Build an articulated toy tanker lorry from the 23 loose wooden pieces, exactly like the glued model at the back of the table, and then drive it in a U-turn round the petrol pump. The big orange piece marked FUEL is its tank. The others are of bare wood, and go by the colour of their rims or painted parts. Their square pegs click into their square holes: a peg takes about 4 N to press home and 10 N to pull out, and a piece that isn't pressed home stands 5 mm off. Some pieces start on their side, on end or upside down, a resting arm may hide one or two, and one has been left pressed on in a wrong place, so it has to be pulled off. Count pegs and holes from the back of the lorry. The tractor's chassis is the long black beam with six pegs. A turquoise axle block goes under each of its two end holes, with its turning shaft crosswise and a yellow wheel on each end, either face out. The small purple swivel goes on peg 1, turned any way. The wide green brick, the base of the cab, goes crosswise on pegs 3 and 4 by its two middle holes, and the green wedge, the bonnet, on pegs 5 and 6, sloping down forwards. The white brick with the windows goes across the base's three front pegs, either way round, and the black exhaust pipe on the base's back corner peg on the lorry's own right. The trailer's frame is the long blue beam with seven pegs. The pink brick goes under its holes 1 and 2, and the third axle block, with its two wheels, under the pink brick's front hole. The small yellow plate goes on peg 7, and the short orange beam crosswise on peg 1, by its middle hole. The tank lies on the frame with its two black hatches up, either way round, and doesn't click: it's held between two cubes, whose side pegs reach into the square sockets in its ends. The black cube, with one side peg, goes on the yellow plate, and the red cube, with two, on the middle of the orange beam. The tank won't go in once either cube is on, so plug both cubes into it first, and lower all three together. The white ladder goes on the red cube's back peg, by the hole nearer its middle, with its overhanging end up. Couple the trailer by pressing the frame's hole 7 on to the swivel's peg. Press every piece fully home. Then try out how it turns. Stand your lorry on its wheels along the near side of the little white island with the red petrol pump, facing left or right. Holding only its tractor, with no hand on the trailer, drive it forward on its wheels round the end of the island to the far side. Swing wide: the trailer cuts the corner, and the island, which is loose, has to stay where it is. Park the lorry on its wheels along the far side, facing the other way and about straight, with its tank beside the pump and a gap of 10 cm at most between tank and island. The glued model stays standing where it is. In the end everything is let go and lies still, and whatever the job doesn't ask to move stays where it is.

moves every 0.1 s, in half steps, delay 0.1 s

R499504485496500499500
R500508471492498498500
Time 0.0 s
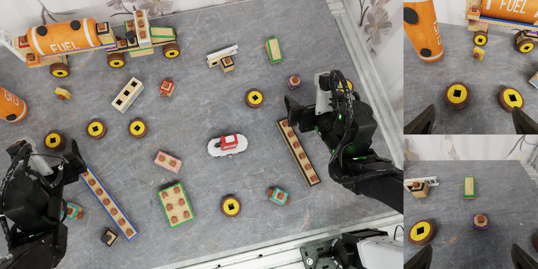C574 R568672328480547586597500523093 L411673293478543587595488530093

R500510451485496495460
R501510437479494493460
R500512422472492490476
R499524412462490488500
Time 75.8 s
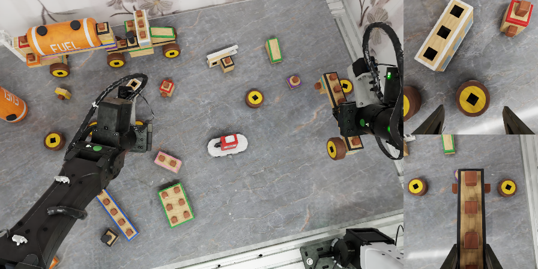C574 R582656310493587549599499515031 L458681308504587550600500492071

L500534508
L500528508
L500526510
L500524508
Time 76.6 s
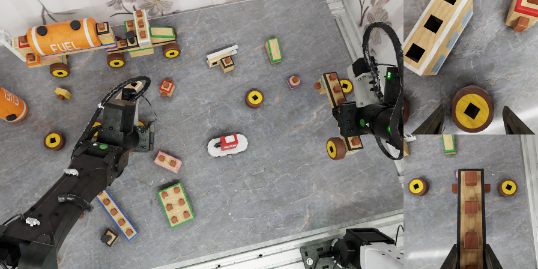C574 R582656310493587549599499515031 L458687309504587549600500492071

L497518505
L497510503
L497506503
L498508502
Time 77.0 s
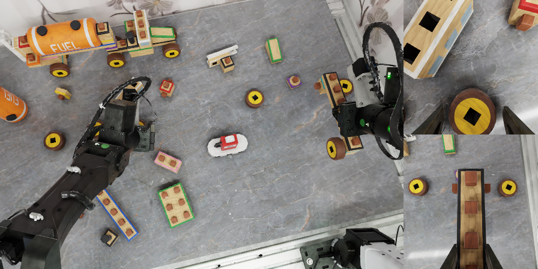C574 R582656310493587549599499515031 L458689309504587549600500492071

L498508502
L498508502
L498506502
hold
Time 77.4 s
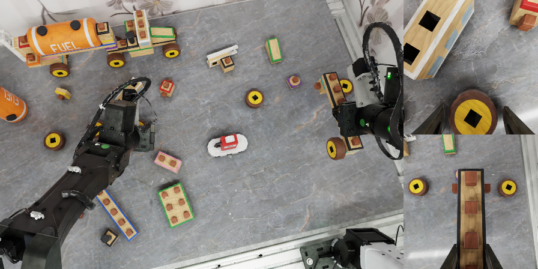C574 R582656310493587549599499515031 L458689310504587549600500492071

hold
L500500498500500500460
L500500498500500500460
L500500498500500500460
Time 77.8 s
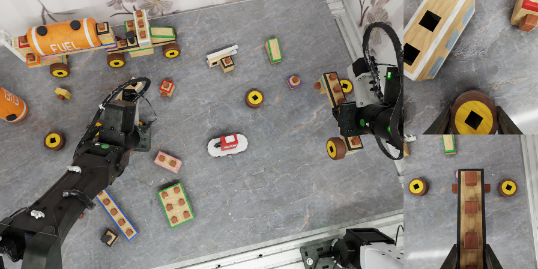C574 R582656310493587549599499515031 L458690310504587550600500492052

L500500498500500500460
L500500498500500500460
L500500498500500500460
hold
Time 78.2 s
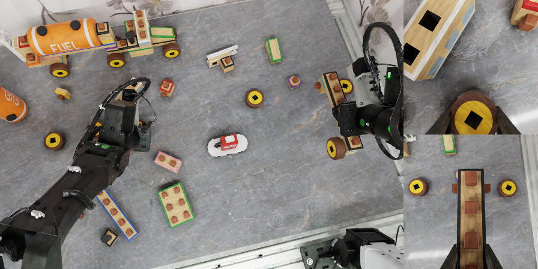C574 R582656310493587549599499515031 L458690310504587550600500492051

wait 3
R493494494498496502490
R486486491493492503490
R474480480488484508490
R463476472481478510490
R454484459474470515490
R445494449466466517490
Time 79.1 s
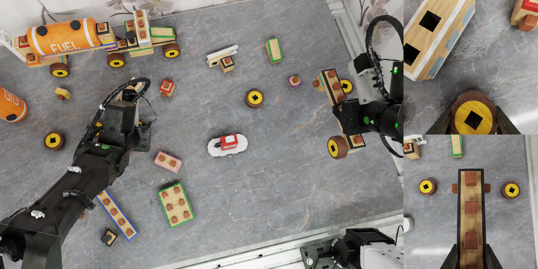C574 R579651309488587548598503520031 L458690310504586550600500492051

R439502442461460520490
R436504437458458522490
R434506435458456526490 L500484498
R435504433457456528490 L500466498
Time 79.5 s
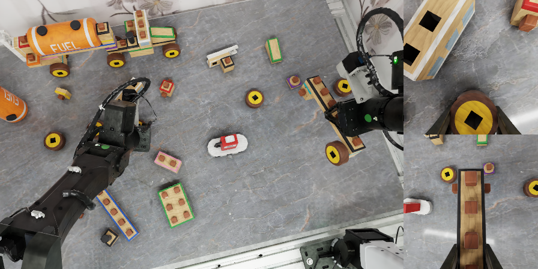C574 R573649305474591533593515533031 L458690310504586550600500492051

R435504433459458530490 L511444488498512502490
R435502431458460532490 L520422482498522502490
R435500431458460536490 L538406477502536500490
R435498431457462538490 L552400478506546499490
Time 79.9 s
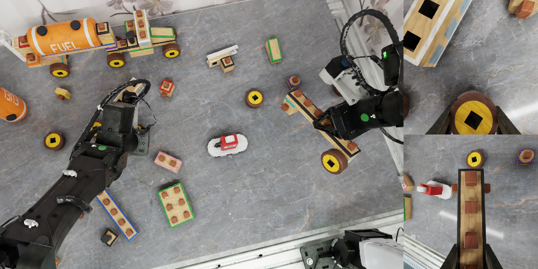C574 R565649300458590513583532545031 L458687306505589545599501488051

R435496431457464540490 L561406474506554499490
R434494428456466542490 L566416469504558499490
R434490426456468544490 L564420469504558499490
R434488428453472545490 L560422470505558497490
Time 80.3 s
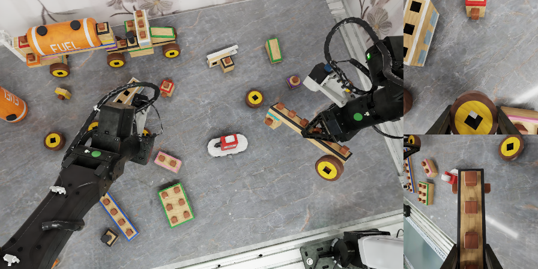C574 R558651295444583493569551551031 L464677300515589542594501465051

R432486428453474547490 L560420470507560495490
R432484428453478547490 L557420471509560496490
R430484428451482549490 L558420469510560494490
R430484424449486548490 L560420470512560492490
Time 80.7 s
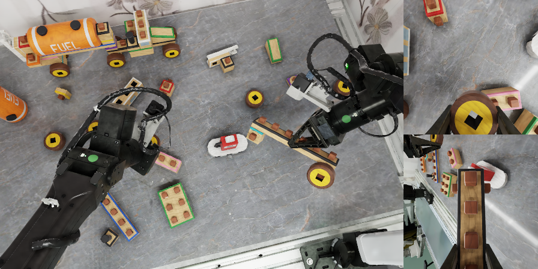C574 R550652290432569474552570550031 L471671294525590536582500442051

R429490421444492549490 L558418469512562492490
R429490421442496549490 L558416467512562490490
R428490427443502547490 L559414466512562490490
R429490432446506544490 L559414462515560489490
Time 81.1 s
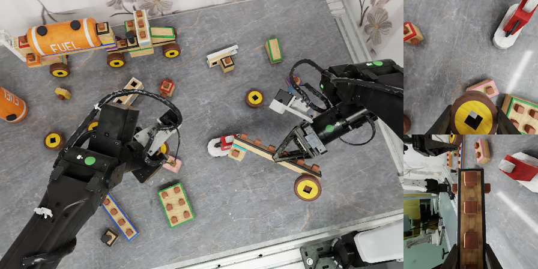C574 R540654281423548459533586539031 L477664289535589529563500422051

R433494441449510538490 L560414458515560487490
R437500450456512533490 L559412455515560487490
R446508464462514527490 L559410455514558485490
R455514472466514523490 L559408455514558485490
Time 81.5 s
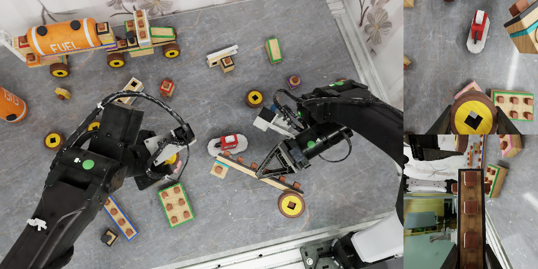C574 R530657272416527453517595524031 L484656283544587521540501408051

R471506483470514514490 L546426465511542486490
R482498488474512509490 L542430464511536486490
R490490492477508503490 L541436464509532486490
R494488489477506501490 L542432468511530486490
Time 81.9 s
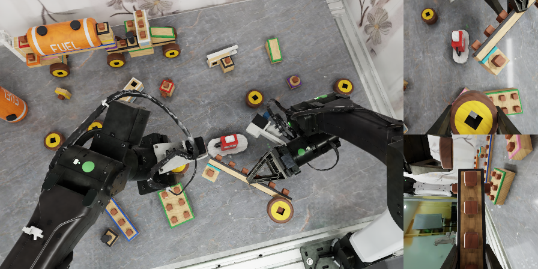C574 R526660271413519455511597520031 L489651279550585514522503402051

R495488487475504501490 L543436472511526486490
R495488485476504499490 L540446476511522486490
R497490483476502499490 L536454477509520486490
R501492486480502498490 L532458482509518488490
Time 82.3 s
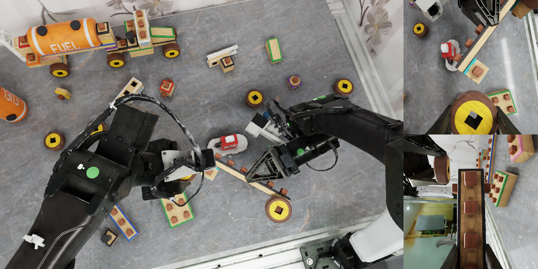C574 R526659271412516456509598518031 L493648275553584510511504401051

R502494492484502497490 L525466489509514488490
R501496494492500498490 L520472492508510490490
R501498496 L519478496506508489490
L519484496506506489490
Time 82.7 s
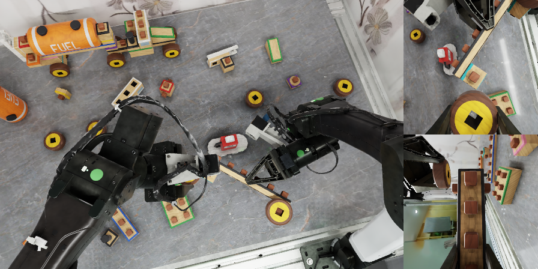C574 R526658269411513456510599510031 L495647274554584508507505400051

L519480496506506489490
L519476496506506489490
L519470498506506489490
L519470498506506489490
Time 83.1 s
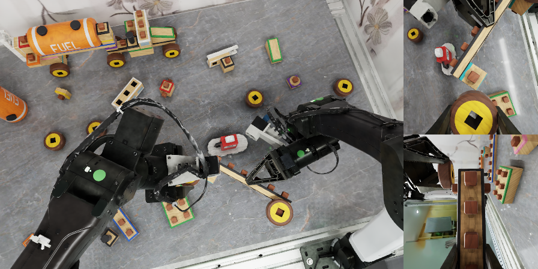C574 R526658269411513456510599509031 L495649273554584508507505400051

L517470497506506489490
L515472499506506489490
L510476502506504491490
L507484504505502495490
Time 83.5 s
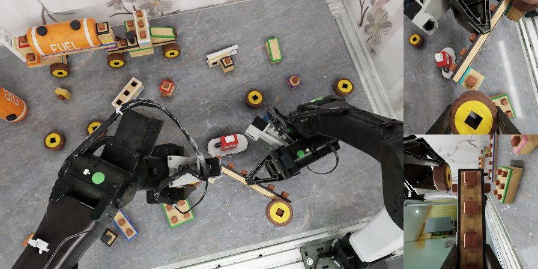C574 R526658269411513455510599509031 L496647273557582508505506400051

L503490505
L501494504
L501494504
L502496502
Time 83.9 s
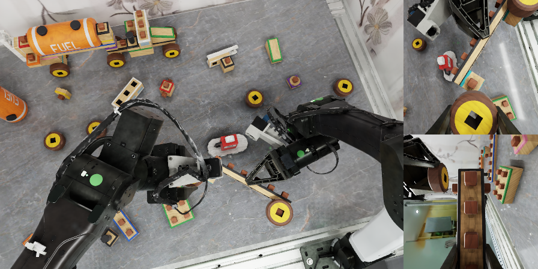C574 R526658269411513455510599509031 L497646273559581509505507400051

hold
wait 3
L508506502
L518512502
L524516503502498502490
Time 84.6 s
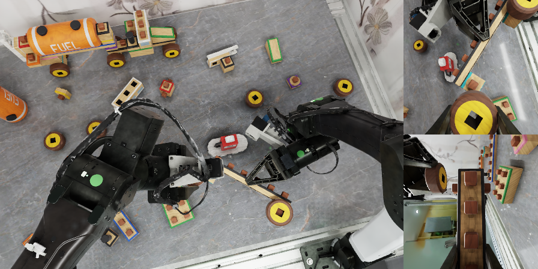C574 R526658269412513455510599509031 L498645273559580509504508400051

L523520505
L516524510499494506490
L512528511498494508490
L510532512498494508490
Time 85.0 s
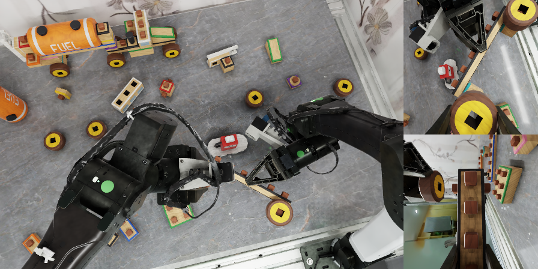C574 R526658269412514455510599510031 L502644272560579510502510401051

L510534512496494507490
L510536512496494507490
L508536512496494507490
L504534511496494507490
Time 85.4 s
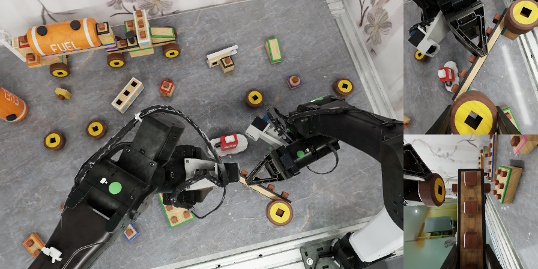C574 R526658269412514455510599510031 L505645273560579511503512401051

L500532510496494507490
L496532509494494509490
L494532507494494509490
L494532507494494509490
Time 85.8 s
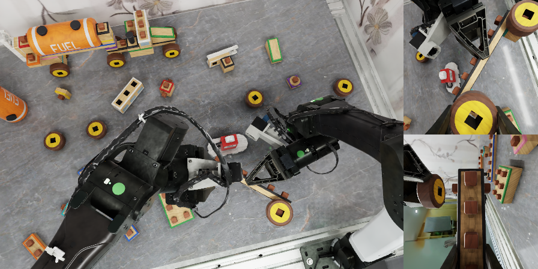C574 R526658269412514455510599510031 L506645273560579512503512401051

L494532507494494507490
L495528505494496507490
L495520503497498503490
L496512499
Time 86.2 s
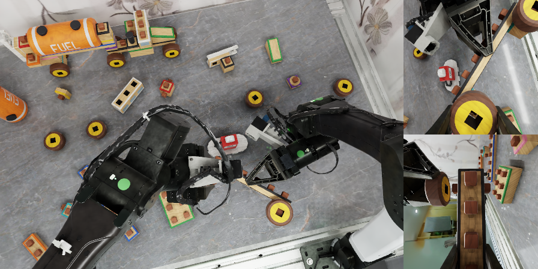C574 R526658269412514455510599510031 L505648274558581511505511401051

L496508499
L498504498
L498502500
hold
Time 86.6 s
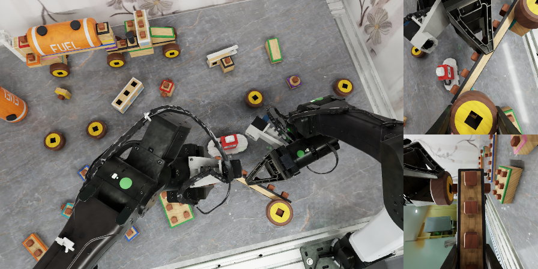C574 R526658269412514455510599510031 L505649274557581511505510401051

hold
L500502498
L500504498498500502490
L500504498
L500504498
L500506500
L500508500
L500510500496500501490
L500512500
L500512500
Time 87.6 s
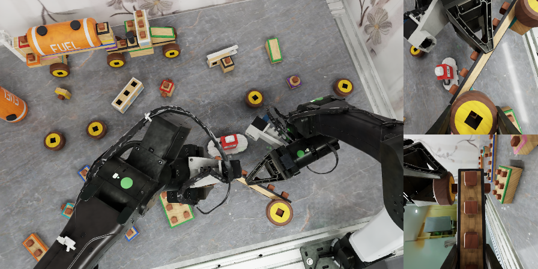C574 R526658269412514455510599510031 L505650274557581511505510401051

L500512500495500503490
L500510498
L500508498
hold
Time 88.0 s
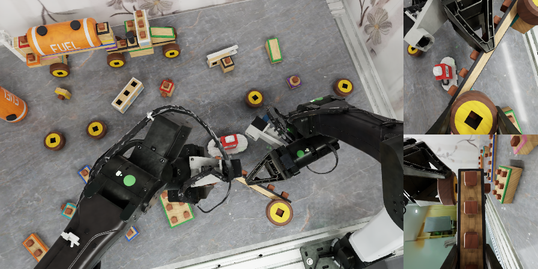C574 R526658269412514455510599510031 L505651274557582510505509400051

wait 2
R497490505501504504490 L495516497495500505490
R494480511502508511490 L491532494492498509490
R491472514501510515490 L488542491492498510490
R488462518502512519490 L484552488489498512490
R486456519502514521490 L480558488489498514490
